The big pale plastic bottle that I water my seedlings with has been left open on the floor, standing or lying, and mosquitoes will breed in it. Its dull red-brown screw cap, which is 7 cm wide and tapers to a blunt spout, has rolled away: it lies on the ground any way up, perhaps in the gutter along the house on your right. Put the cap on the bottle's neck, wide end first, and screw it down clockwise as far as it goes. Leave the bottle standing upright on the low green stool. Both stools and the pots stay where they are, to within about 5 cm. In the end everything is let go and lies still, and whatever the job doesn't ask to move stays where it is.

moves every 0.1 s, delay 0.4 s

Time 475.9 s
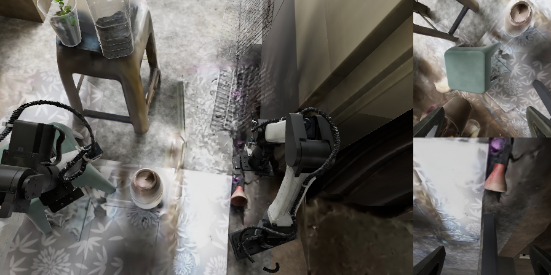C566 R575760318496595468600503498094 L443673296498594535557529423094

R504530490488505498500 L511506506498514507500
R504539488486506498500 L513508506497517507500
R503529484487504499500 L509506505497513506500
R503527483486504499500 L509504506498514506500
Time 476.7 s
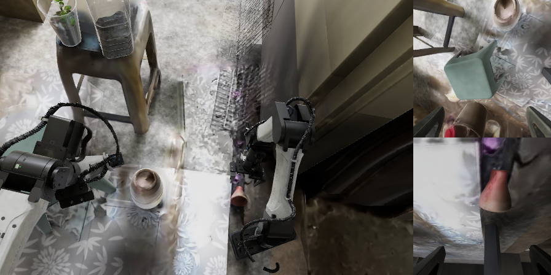C566 R577784318494589455600501490094 L450679298498596529532528410094

R500492474487502500500 L517504510498520508500
R500488476487501500500 L522507512497525509500
R500488476487501500500 L523509512496527510500
R500488476487501500500 L522509511496527511500
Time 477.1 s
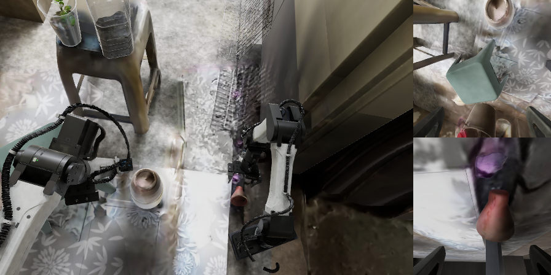C566 R578797320494587452599500486094 L454682299497596526518526405094

R500489477488501500500 L521508511496527511500
R500489476488501500500 L521508511496527511500
R500489477488501500500 L521509510496527511500
R500489477488501500500 L521509509495528511500
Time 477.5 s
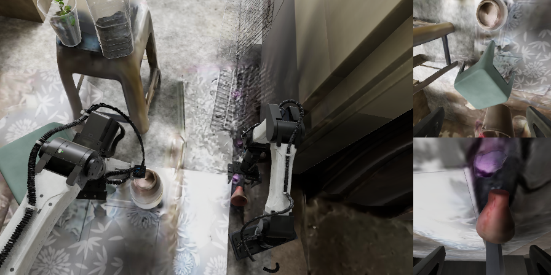C566 R578798320494587451599500486094 L462686301495597523491522403094

R500489477488501500500 L521510509495528511500
R500489477488501500500 L519509509495526511500
R500489476488501500500 L515509506495524511500
R500489477488501500500 L512506504495521510500
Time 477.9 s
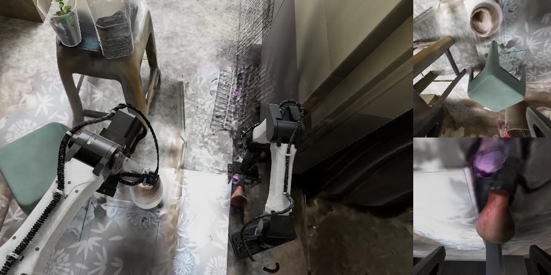C566 R578798320494587451599500486094 L469690304493597521468518407094

R500490480489501500500 L505503501496515508500
R500491481490501500500 L504502500496512507500
R500492483491501500500 L502503498495511507500
R500492483491501500500 L504504498495511507500
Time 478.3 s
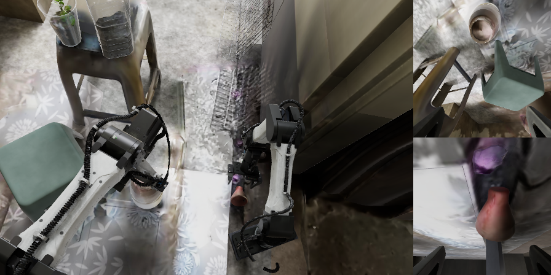C566 R578797319493586450599499486094 L476693307490597521445512417094

R499492483491500500500 L504505497494511508500
R499492483491500500500 L503505496494511508500
R499493483491500500500 L503505496494511508500
R499493484491500500500 L499504494494508507500
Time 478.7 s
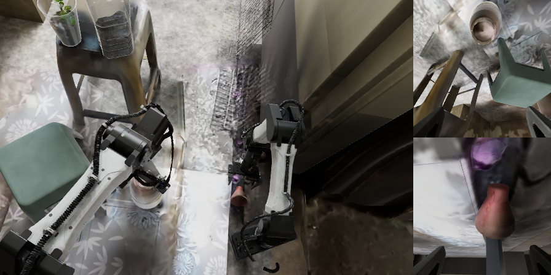C566 R578797318493586449599499485094 L479694309490597522436510424094

R499493484491500500500 L497502493495506506500
R499493483491500500500 L495501492495504505500
R499493482491500500500 L495501492495503505500
R499493481491500500500 L495501492495502505500
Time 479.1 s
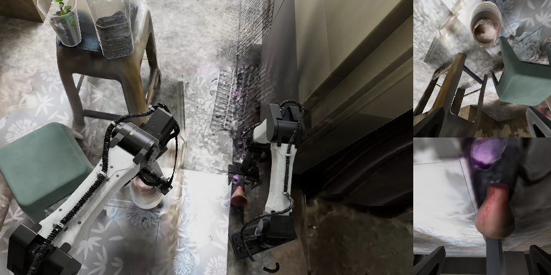C566 R578797318493586449599499485094 L482696310488597521429507430094

R499493481491500500500 L495501492495502505500
R499493481491500500500 L495501492495502505500
R499493481491500500500 L495501492495502505500
R499493481491500500500 L495501492495502505500
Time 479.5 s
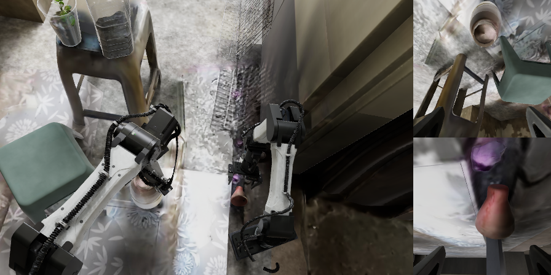C566 R578797318493586449599499485094 L482696310488597521428507431094

R499493483492500500500 L495501492495502505500
R499495485493500500500 L495502492496502504500
R500496490495500500500 L496501493497502503500
R500497492496500500500 L497501495498501502500
R500498494 L498501496
R500498495 L498501496
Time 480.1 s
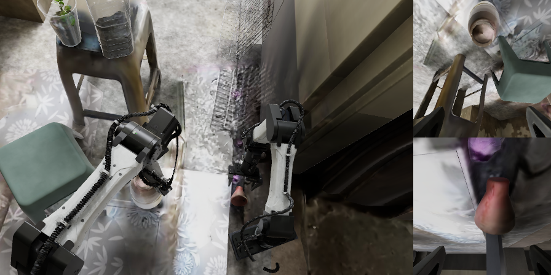C566 R578795316493583445599498485094 L481696309486597519427503432094

R500498495 L498501497
R500498496 L498501497
R500499497 L498501497
R500499497 L498501497
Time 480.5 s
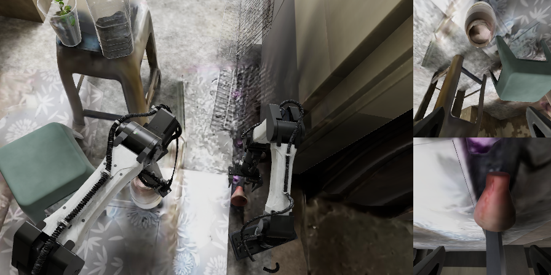C566 R578795315493582444599498485094 L481696309485597519427502432094

R500498497 L498501497
R500498497 L498501497
R500498497 L499501498
R500498497 L499501498
R500498497
R500499498
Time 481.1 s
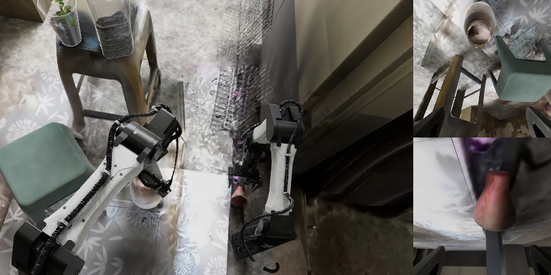C566 R578795314493582443599498485094 L481696308485597519427502432094

hold
hold
hold
hold
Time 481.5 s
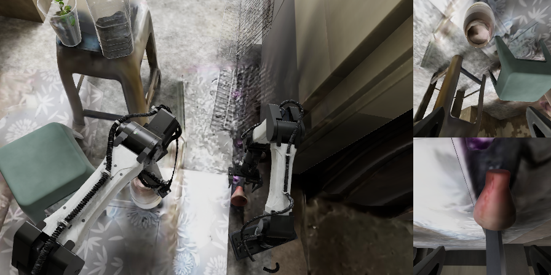C566 R578795314493582443599498485094 L481696308485597518427501432094

hold
hold
hold
hold
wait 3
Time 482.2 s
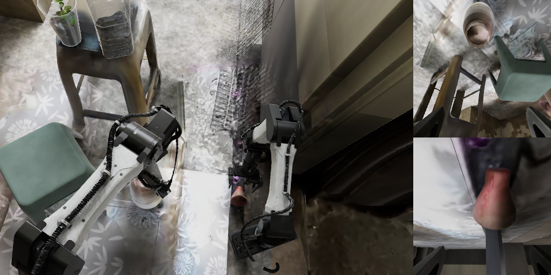C566 R578795314493581442599498485094 L481696308485597518427501432094

R505512493504501500500
R510522488508502499500
R510524490509502499500
R507527491509501499500
R503528500511499499500
R502528505512499499500
R502525505511499499500
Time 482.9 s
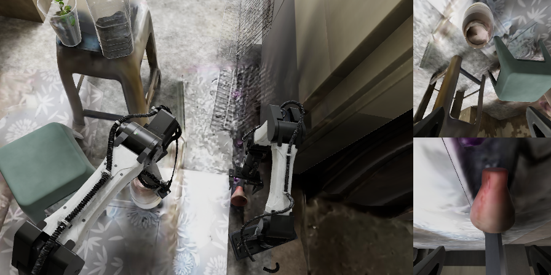C566 R579797311492582443598497483094 L481697308485597518427501432094

R501519504509499500500
R501516504508499500500
R501514504507499500500
R500514503506499500500
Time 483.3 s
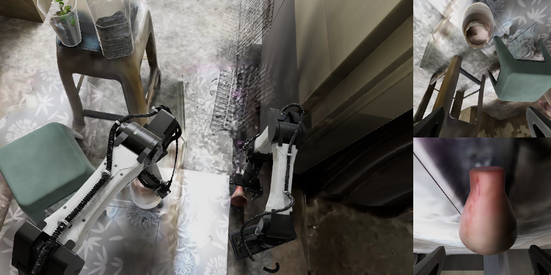C566 R580803307492584446598497481094 L481697308485597518427501432094

R500514502506499500500
R500513503506499500500
R500513505506499500500
R500510506506499500500
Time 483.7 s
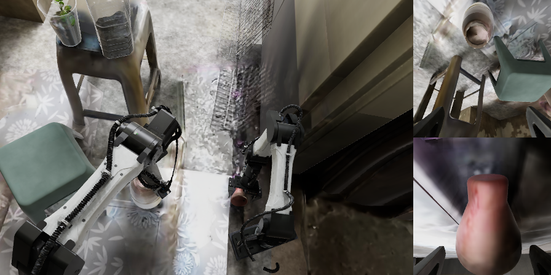C566 R580807305493585448598497481094 L481697308485597518427501432094

R501508507506499500500
R501506510506499500500
R501506510506499500500
R501506510506499500500
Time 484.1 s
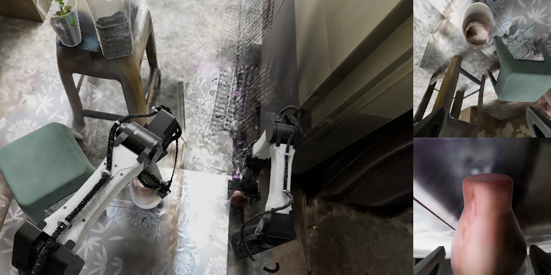C566 R580809304493585447598497481094 L481697308485597518427501432094

R501505509506499500500
R501505509506499500500
R501506509506499500500
R501505509506499500500
R501505509506499500500
R501505509506499500500
R501505509506499500500
R501505509505499500500
R501504507505499500500
R500503505503499500500
R500502503
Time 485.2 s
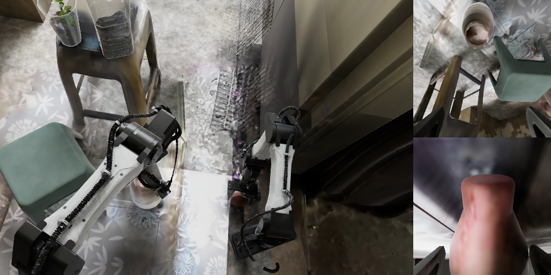C566 R580810304493585448598497481094 L481697308485597518427501432094

R500501502
R501501502
R500501502
R500501502
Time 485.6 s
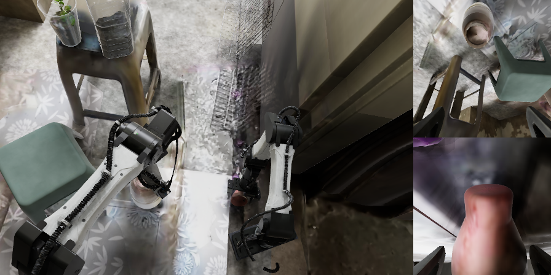C566 R580811305493587450598497481094 L481697308485597518427501432094

R500501502
R501501502
R500501502
R500501502
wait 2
R500500501501499501495
R500500501501499501495
R500500501501499501490
R500500501501499500490
R500500501501499500490
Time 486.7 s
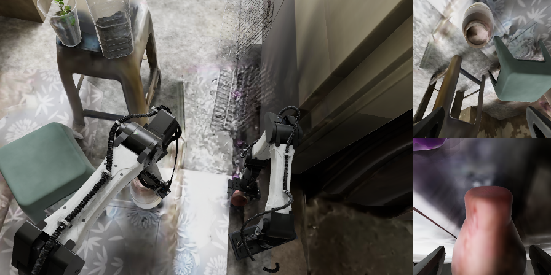C566 R580811306493587451598497481093 L481697308485597518427501432094

R500500501501500500490
R500500501501500500490
R500500501501500500490
R500500501501500501490
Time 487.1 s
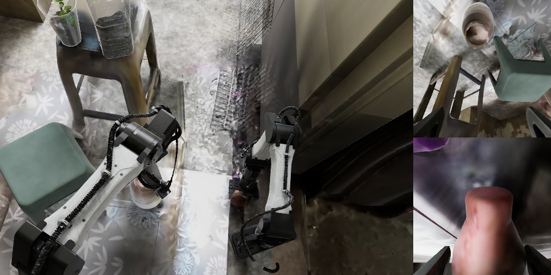C566 R580811306493587451598497481080 L481697308485597518427501432094

R500500501501500501495
R500500501501500501495
R498487501501499500495
R495474501501499501505
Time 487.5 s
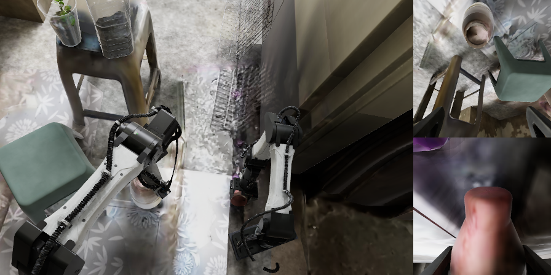C566 R580811306493587451598497481073 L481697308485597518427501432094

R493457501
R492447511
R491441518504500500500
R490439514
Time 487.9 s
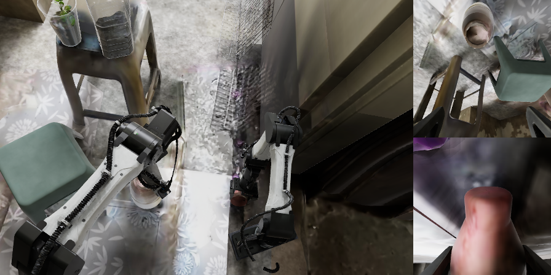C566 R580810304493587451598497481073 L481697308485597518427501432094

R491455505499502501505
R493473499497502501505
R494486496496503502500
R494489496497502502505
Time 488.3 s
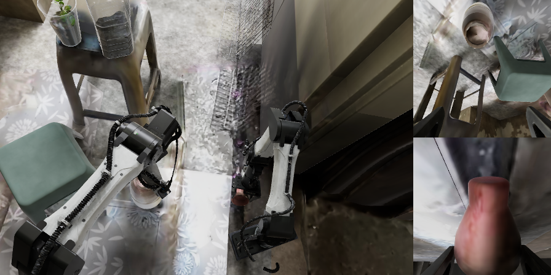C566 R579794307495589454599497484069 L481697308485597518427501432094

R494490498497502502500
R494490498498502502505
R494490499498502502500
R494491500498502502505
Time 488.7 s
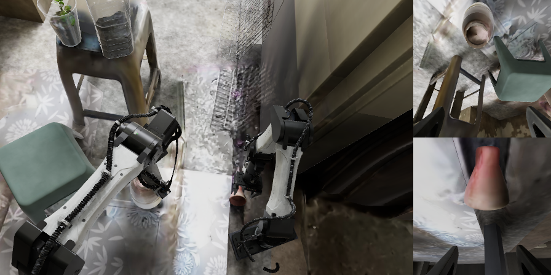C566 R578790307496589454599496483064 L481697308485597518427501432094

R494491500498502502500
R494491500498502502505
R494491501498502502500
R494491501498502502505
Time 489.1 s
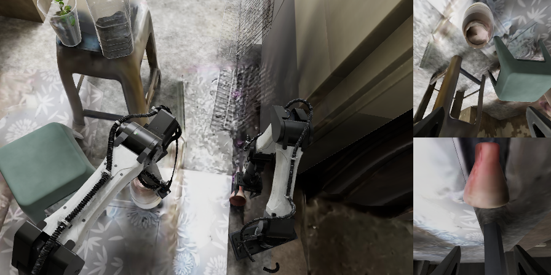C566 R578790306496588453599496483058 L481697308485597518427501432094

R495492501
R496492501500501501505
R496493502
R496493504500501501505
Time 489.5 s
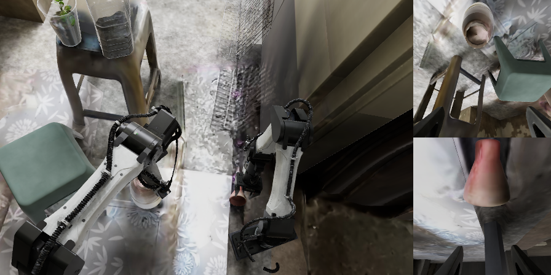C566 R578789305495587452598496483052 L481697308485597518427501432094

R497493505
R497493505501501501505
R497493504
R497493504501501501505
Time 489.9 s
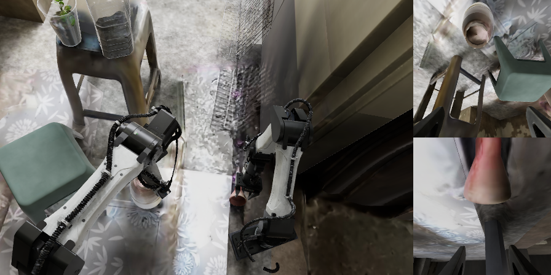C566 R578789305495587451598496483047 L481697308485597518427501432094

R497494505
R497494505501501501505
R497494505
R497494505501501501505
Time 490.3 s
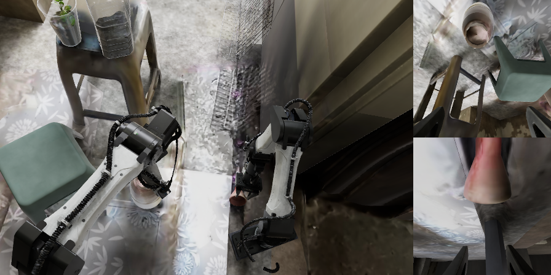C566 R578789305495587451598496483042 L481697308485597518427501432094

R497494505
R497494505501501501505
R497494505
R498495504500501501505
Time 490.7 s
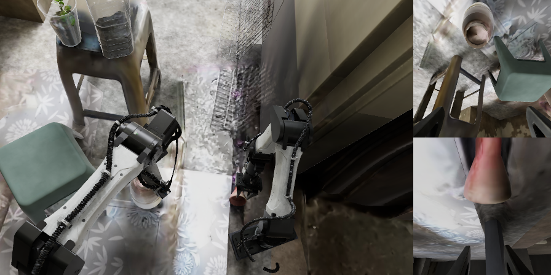C566 R578789305495587451598496483036 L481697308485597518427501432094

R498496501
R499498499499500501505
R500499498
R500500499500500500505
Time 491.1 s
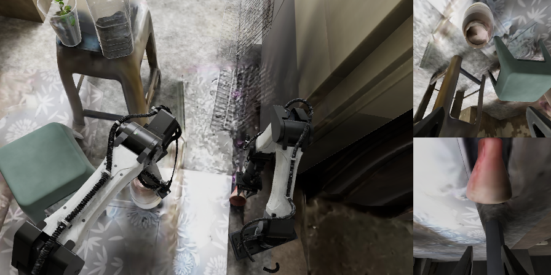C566 R577788306494588452598497482031 L481697308485597518427501432094

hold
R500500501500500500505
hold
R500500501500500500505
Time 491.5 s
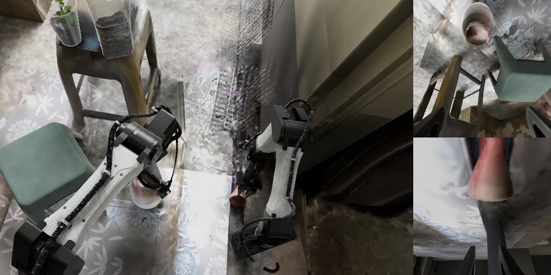C566 R577787306493587452598497482025 L481697308485597518427501432094

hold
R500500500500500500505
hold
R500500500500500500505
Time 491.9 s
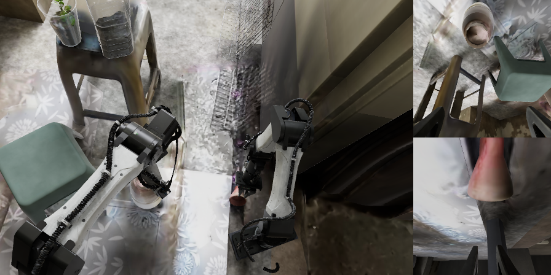C566 R577787306493587452598497481020 L481697308485597518427501432094

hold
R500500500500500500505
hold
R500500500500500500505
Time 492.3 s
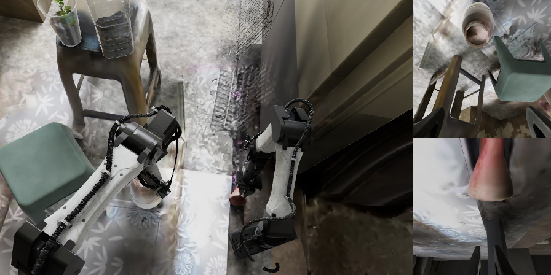C566 R577787306493587451598497481015 L480697308485597518427501432094

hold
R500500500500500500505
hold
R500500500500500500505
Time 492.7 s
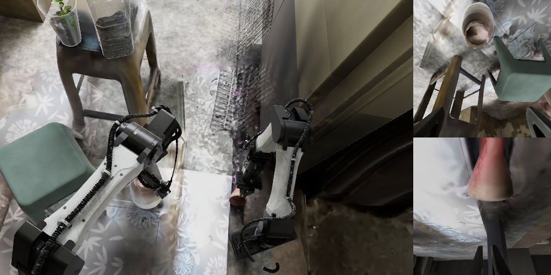C566 R577787306493587451598497481009 L481697308485597518427501432094

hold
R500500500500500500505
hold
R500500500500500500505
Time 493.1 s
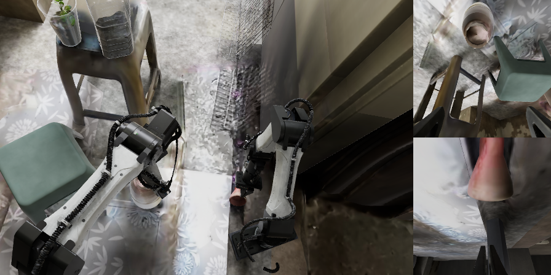C566 R577787306493587451598497481003 L480697308485597518427501432094

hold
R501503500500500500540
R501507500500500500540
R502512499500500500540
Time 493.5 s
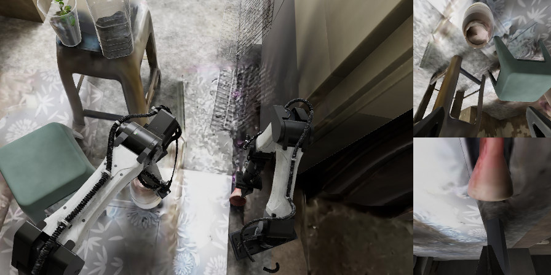C566 R577787306493587451598497481000 L480697308485597518427501432094

R502517498500500500540
R503524498500500500540
R504530497500501500527
R505535497500501500511
R505539500
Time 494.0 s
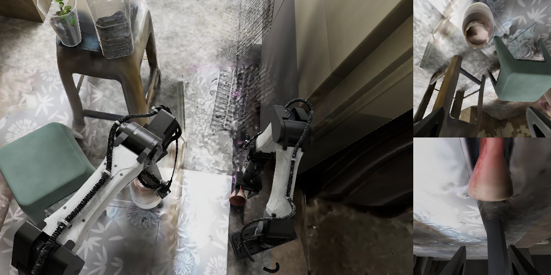C566 R577787306493587452598497481057 L481697308485597518427501432094

R505541502
R505539502503500500500
R505534500503500500500
R504531500503500500500
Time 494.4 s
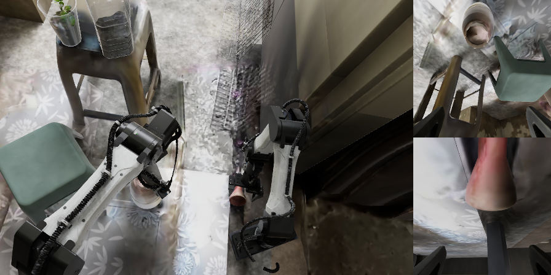C566 R577793305493586449598497481092 L480697308485597518427501432094

R504528500
R504526499
R503525498
R503522497
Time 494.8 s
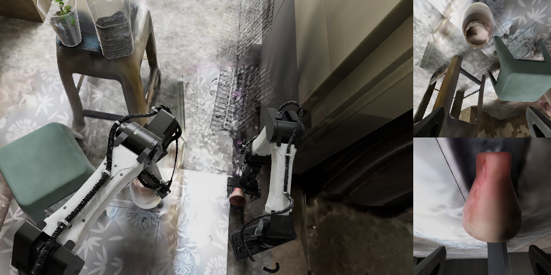C566 R577801305493586449598497481092 L480697308485597518427501432094

R503522497
R503522497
R503523498
R503520497
